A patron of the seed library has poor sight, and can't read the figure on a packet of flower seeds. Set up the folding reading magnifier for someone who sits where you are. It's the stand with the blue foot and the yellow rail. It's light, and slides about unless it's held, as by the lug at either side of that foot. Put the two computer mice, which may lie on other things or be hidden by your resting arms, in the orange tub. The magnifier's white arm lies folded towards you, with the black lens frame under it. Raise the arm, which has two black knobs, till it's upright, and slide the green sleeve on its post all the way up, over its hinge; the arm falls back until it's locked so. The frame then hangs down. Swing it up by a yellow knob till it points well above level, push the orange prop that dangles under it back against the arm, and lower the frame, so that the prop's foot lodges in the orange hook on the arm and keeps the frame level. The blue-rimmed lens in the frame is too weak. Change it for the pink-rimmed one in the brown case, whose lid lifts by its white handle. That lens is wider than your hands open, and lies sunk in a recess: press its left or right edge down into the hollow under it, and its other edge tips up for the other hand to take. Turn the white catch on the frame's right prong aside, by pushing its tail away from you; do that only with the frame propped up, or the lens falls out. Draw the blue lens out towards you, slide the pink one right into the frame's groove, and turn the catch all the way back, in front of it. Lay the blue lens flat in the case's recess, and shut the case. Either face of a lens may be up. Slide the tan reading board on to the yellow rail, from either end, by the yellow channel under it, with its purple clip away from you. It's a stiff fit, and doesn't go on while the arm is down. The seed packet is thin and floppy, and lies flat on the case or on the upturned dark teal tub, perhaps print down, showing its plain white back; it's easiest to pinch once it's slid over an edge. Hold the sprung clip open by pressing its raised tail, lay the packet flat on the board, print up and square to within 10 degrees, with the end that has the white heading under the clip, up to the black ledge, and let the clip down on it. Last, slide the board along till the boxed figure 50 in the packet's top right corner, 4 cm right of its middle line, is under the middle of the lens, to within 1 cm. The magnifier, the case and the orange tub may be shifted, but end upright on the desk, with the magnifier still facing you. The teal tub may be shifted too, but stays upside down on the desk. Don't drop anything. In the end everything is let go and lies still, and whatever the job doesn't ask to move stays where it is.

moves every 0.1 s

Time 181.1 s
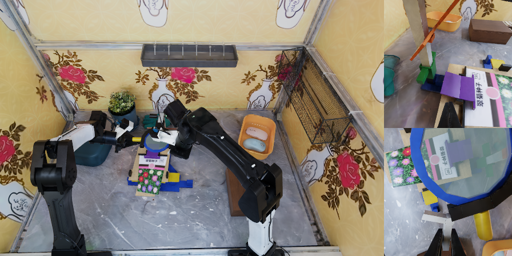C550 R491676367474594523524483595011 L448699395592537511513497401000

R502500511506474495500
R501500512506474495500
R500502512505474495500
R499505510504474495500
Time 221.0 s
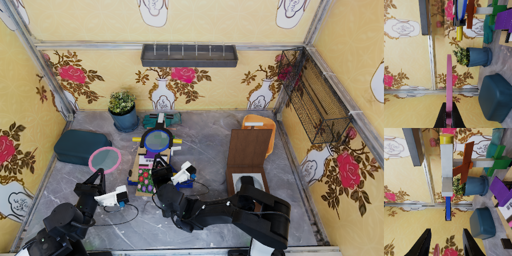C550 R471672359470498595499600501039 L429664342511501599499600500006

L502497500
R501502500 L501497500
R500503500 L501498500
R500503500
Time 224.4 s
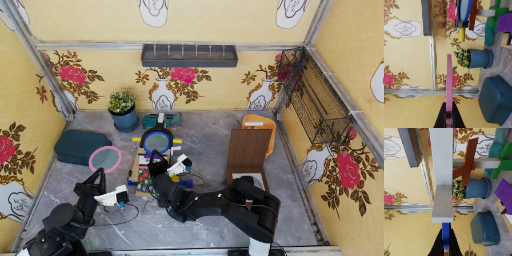C550 R468673365471499596500600501006 L430664342512499599500600501006

R502502461
R502501461
R503501464
R505501470
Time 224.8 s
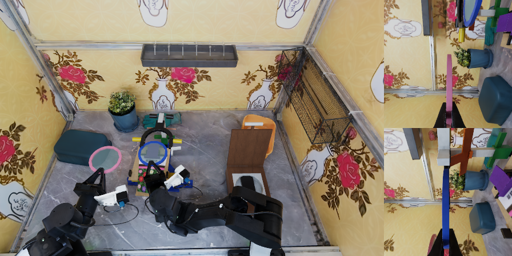C550 R465673354468499595499600501006 L430664342512499599500600501006

R507501476
R509499485
R510498487500503501495
R510495489500503502495
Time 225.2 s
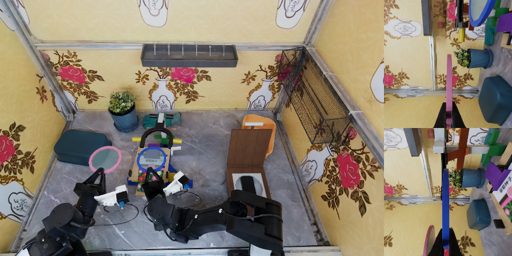C550 R465675349468500595501600501006 L430664342512499599500600501006

R509494487500503502495
R509494487500502502495
R510494488500502502495
R510494488500503502495
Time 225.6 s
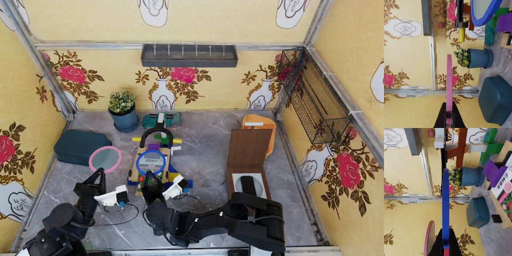C550 R465675346468500595501600500006 L430664342512499599500600501006

R510494490500503502495
R509494492501503502495
R509494495501502502495
R509494497501502502495
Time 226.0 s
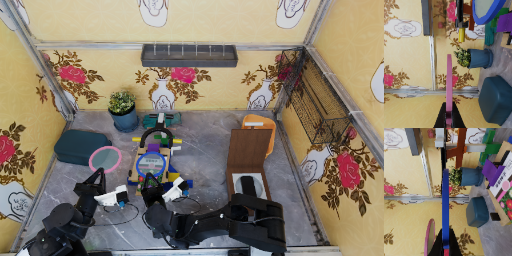C550 R465675344468500595501600500006 L430664342512499599500600501006

R509494497501502502495
R509493497501502502495
R509493497501502503495
R507493497501501503495
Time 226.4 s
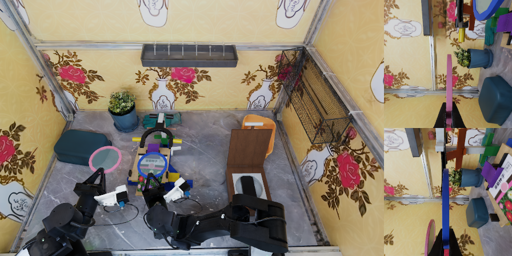C550 R466675344469500595500600500006 L430664342512499599500600501006

R504493498
R502496499
hold
hold
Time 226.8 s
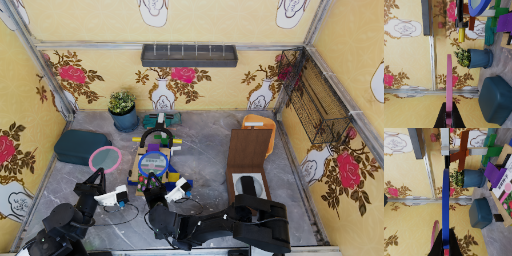C550 R467673343470498595498600501006 L430664342512499599500600501006

hold
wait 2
R512503493498498498494
R525505485497496497494
R535506480496494497494
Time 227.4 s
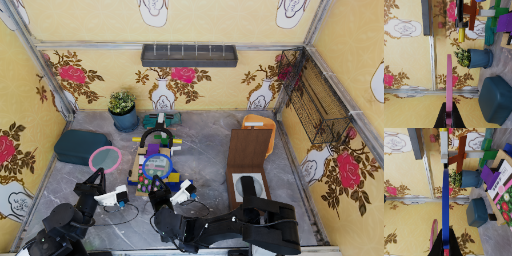C550 R473673340468500595500600500006 L430664342512499599500600501006

R523504486496495498494
R523509488495494497494
R526514488495493495494
R535518485494492493494
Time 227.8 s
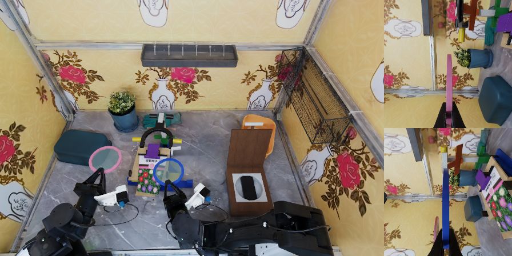C550 R484673336463503593501600497006 L430664342512499599500600501006

R523513490495494495494
R522513494495493494494 L513501499
R526518497494492492494 L525503498
R537520498493491491494 L535503497
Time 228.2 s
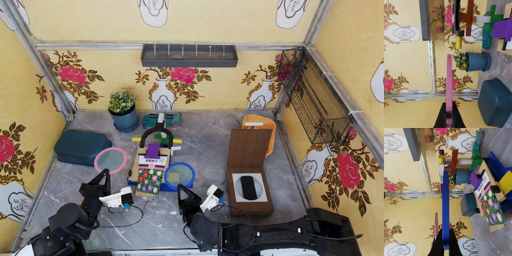C550 R494674333457506590502600494006 L436665342515502599497600499006

R527515499494493493494 L522500499501497498495
R525519500494492491494 L516495500503494495495
R526524501493491489494 L517493499503493493495
R535528503493490487494 L527495497503495494495
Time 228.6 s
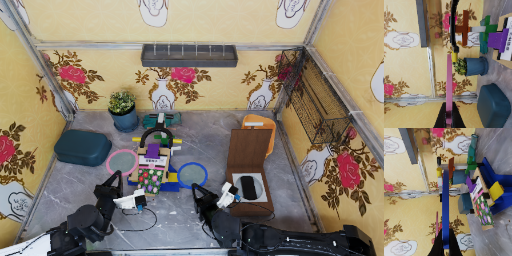C550 R506674334453510587503600491006 L445668341515503599495600498006

R525519500494491490494 L521495498502497495495
R522522499493489488494 L518489499503496492495
R522528498492487485494 L521484498504496490495
R533524500492487487494 L531485497503497491495
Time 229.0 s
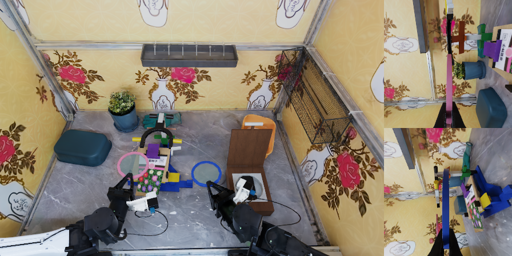C550 R519676337451513586507599488006 L454670341514502599493600498006

R521520496493487490494 L525488497502498493495
R514522492491483489494 L516489499502497492495
R511520490490478490494 L511488501503497491495
R524510493492480493494 L515493502502497493495
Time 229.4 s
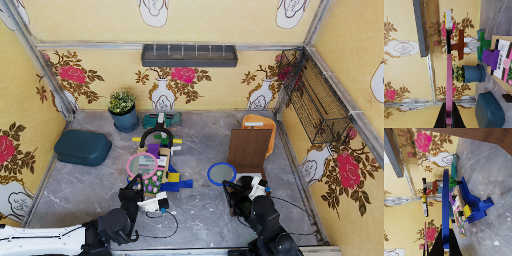C550 R534683341455526586516597479006 L460671341512502599494600499006

R508499488496478498494 L513494501502499494495
R498495484497471499494 L513493500502499494495
R501496486497470500494 L515494500502499493495
R517494493498475500494 L518497500501500495495
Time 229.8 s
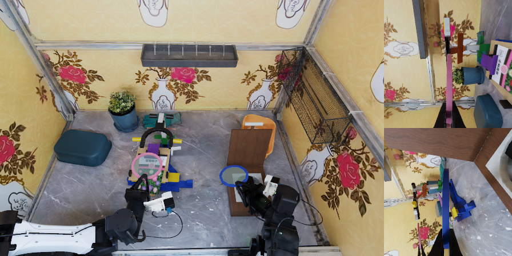C550 R544687341450537578522593470006 L464672342512501599495600499006

R506490492502477501494 L515496500501500495495
R504488491505476501494 L509493504501500495495
R511489492506478500494 L505492508501500495495
R526488498505483500494 L504494512501500495495
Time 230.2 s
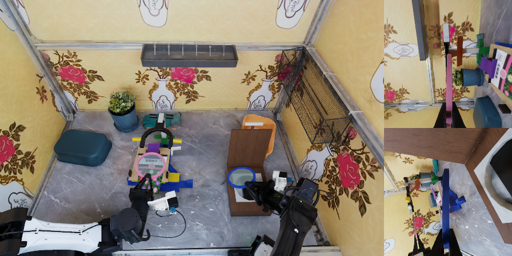C550 R553688341440543567529590468006 L466673343511501599496600500006

R517492497504486502494 L504495510501500496495
R514491495504487502494 L506496510501501496495
R518487495504488501494 L508495511501502496495
R527490500501490502494 L507494513501502496495
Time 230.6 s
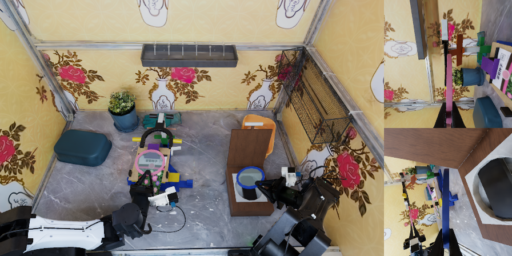C550 R563689342434545560536589473006 L466673346510501600496600500006

R522494498499492503494 L507494510501502496495
R506500495499494504494 L508494505501503496495
R497504494499497505494 L508494502501503496495
R495508495498499507494 L507494502501502496495
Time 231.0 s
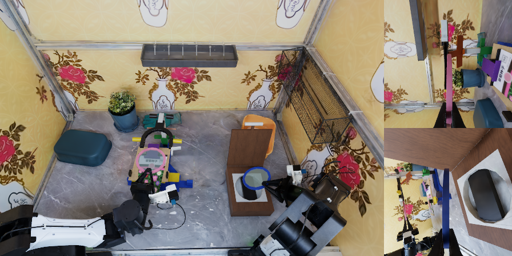C550 R567692342431547556541588477006 L466674348511501599496600500006

R495506496497501508494 L506494502501501496495
R497506498497502509494 L505494502501501497495
R497505499497502508494 L504494501501501497495
R497506499497503509494 L502496500
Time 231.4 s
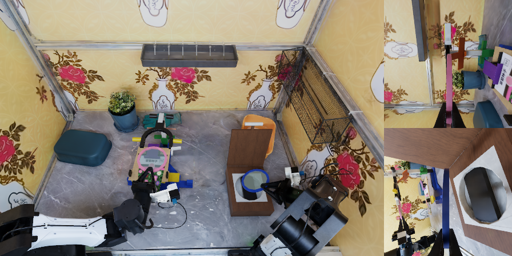C550 R567695342431547555542588477006 L467672348512500599498600500006

R497506499497503509494 L501498500
R497505499497503509494
R497505499497503509494
R497503499497503509494
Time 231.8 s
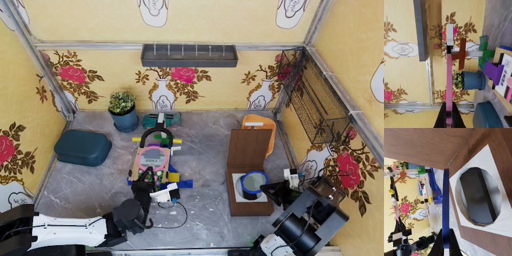C550 R567698342431547555542588477006 L467672348512499599499600501006

R497500499497503509494
R497497499497503509494
R496496498497503509494
R496496498496503509494
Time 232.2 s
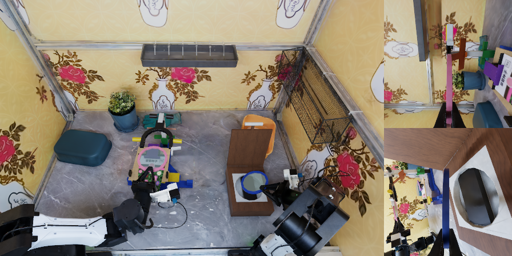C550 R567699342431547555542588477006 L468672348512499599499600501006

R496496498496503509494
R495496498497502509494
R495495499497502508494
R496494500499502506494
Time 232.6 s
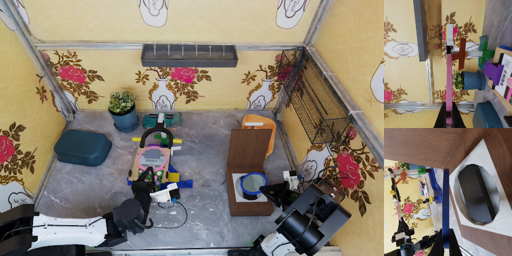C550 R567699341429546554537589474006 L468672348512499599499600501006

R497494501500502504494
R499496501
R500498501
hold
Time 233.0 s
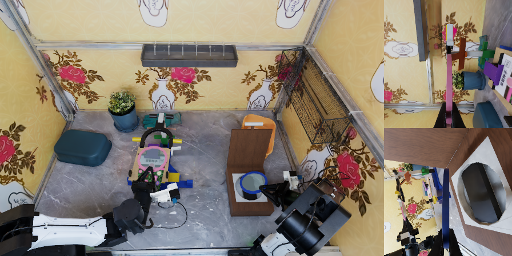C550 R566698341429543555534590474006 L468672348512499599499600501006

hold
hold
hold
R499507501 L501500502
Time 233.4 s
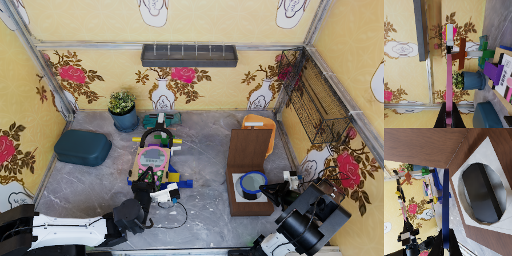C550 R566698341429543555534590473006 L468672349512499599499600501006

R498514503 L501500505
R497521505501499499494 L502499507500501500495
R499524508501498498494 L501499508
R500521508502498497494 L502499510
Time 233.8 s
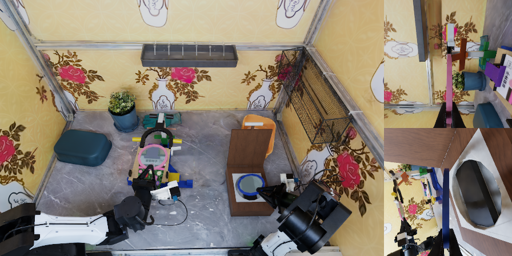C550 R565703342428543555532590472006 L468672351511499599500600501006

R502516507502499497494 L502500512
R503513506503499497494 L502501512
R503512505502499498494 L502501510
R500510505502499498494 L502500508
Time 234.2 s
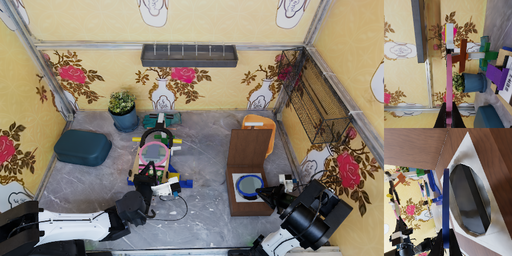C550 R565706342428543555533590472006 L468672354512500599499600500006

R497506506502499498494 L501499508
R495504507502499498494 L502499508
R495502508502499497494 L502499508
R497502506502499497494 L501499509
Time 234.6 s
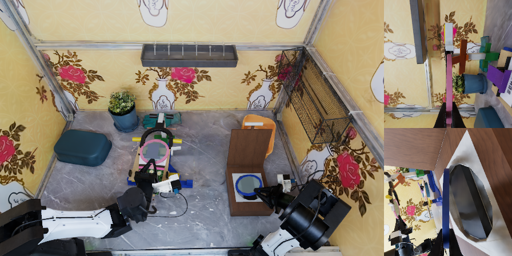C550 R564707343428543555532590472006 L468672357512500599499600500006

R498502505502499497494 L501498509
R499502504502498498514 L501498506
R499502504502498498510 L501498503
R499502504502498498508
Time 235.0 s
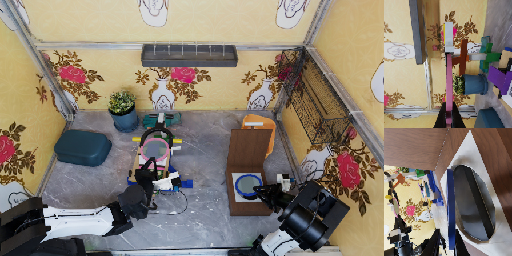C550 R563707344428543555533590472017 L468672359512500599499600500006

R500503503502499497500
R501502503
R501502501
R505502501
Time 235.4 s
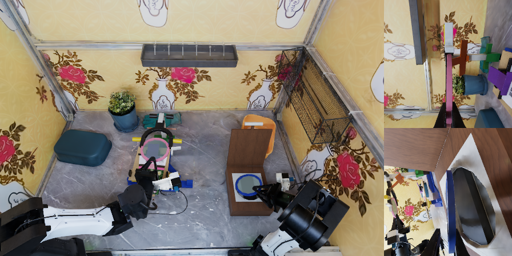C550 R563708345429543555534590474016 L469672359512500599499600500006

R508503501
R511505501
R514505502
R515505501
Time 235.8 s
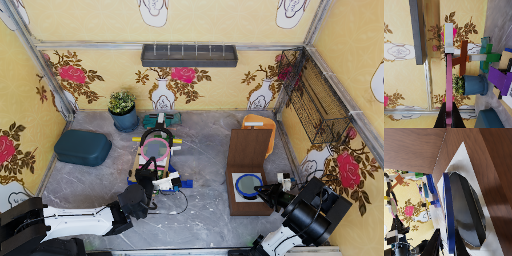C550 R566709345429542556534591474016 L469672359513500599499600500006

R515505499
R513506495
R512506492
R508505492498498499500
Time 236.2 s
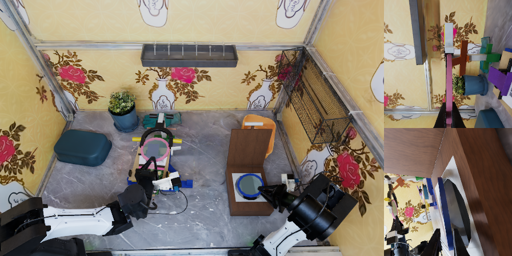C550 R570710345429541557533591475016 L469672359513500599499600500006

R507504491498497499500
R507504491497497499500
R507504490497497499500
R507503489497497499500
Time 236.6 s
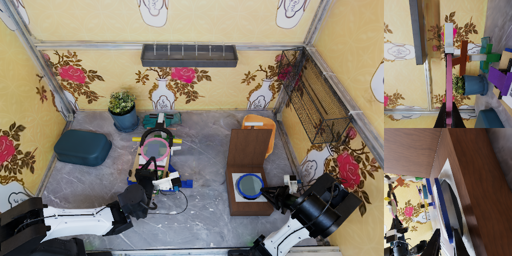C550 R572711344429541557533591476016 L469672359513500599499600500006

R506503488497497499500
R506503488497497499500
R503503490496497499500
R501503492496497499500
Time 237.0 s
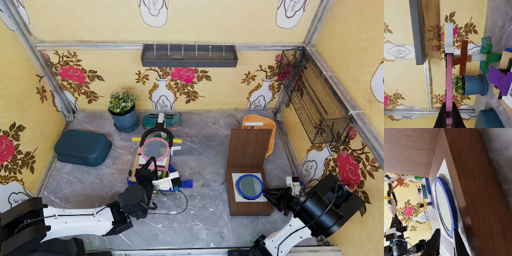C550 R574711343430541558534591476016 L469672359513500599499600500006

R500502493496497500500
R500502493496497500500
R500502494496497500500
R500503494496498500500
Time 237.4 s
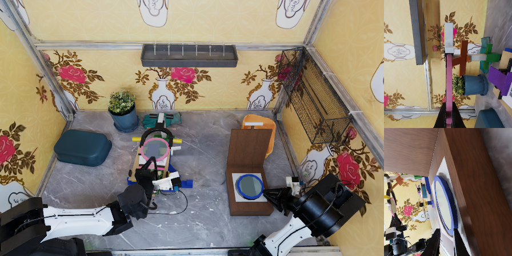C550 R573711343429542556534591476016 L469672359513500599499600500006

R500502494497498500500
R500501496
R500501498
hold
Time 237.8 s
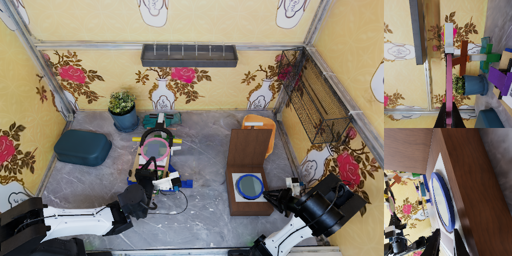C550 R574712341428543554535590474016 L469672359513500599499600500006

hold
hold
hold
R498501502 L500500505
R496501504 L501500511
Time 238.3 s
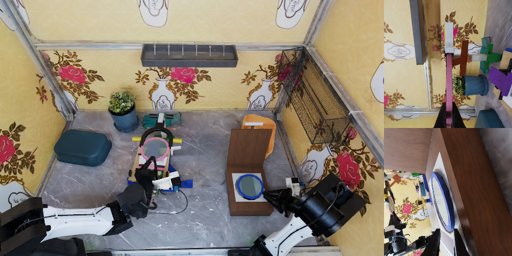C550 R573712341428544554535590474016 L468672359512500599500600500006

R494501506 L501500516
R492501508 L503503518
R491501508 L502506517
R492499509502502500500 L502507514
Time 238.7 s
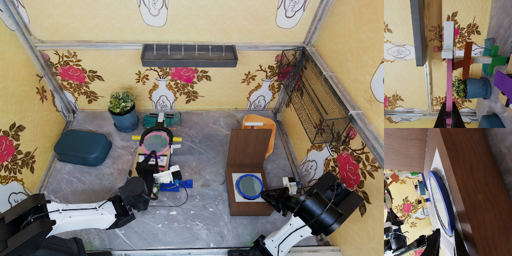C550 R571713342427544552534590472016 L469671365513499599501600501006

R494497509503503499500 L501506512
R496497508503503499500 L501506508
R498497507503502499500 L500506508
R500497506503502500500 L500505509
